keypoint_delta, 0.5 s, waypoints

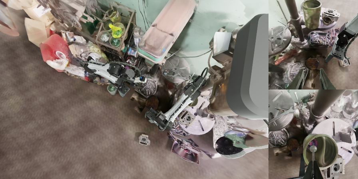R 417 936 229, 40 90 18, 72 -19 -67, 4. L 66 972 295, 81 54 -23, -27 0 -96, 30. Camera 1680, 0 97 25, 100 0 0

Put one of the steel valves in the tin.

R559589503459518429449518432 L500500500501500504499500496
